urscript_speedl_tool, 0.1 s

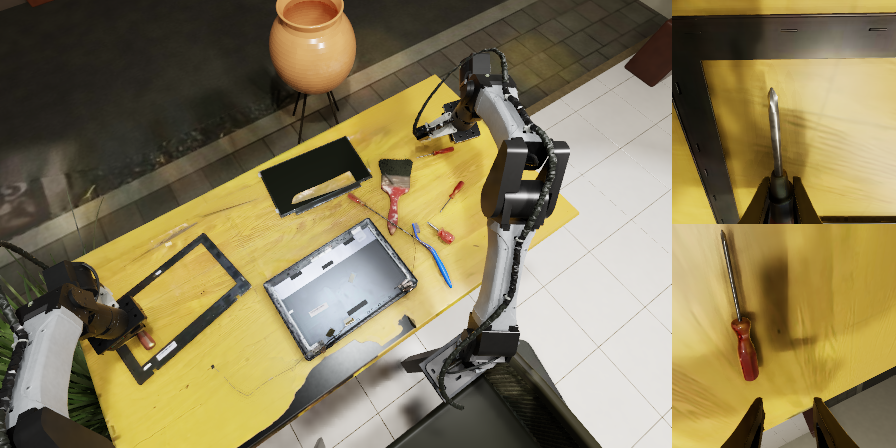R 309 731 597, 6 94 34, -28 -31 91, 37. L -431 768 95, -2 100 1, 72 0 70, 17. Camera 792, 0 91 41, 100 0 0

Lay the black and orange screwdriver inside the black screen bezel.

speedl(in_tool([-0.001, 0.001, -0.006, -0.03, -0.01, 0.00]), a=5) # right
rq_move(154) # right
speedl(in_tool([-0.001, 0.004, 0.002, 0.00, 0.00, 0.00]), a=5) # left
rq_move(255) # left
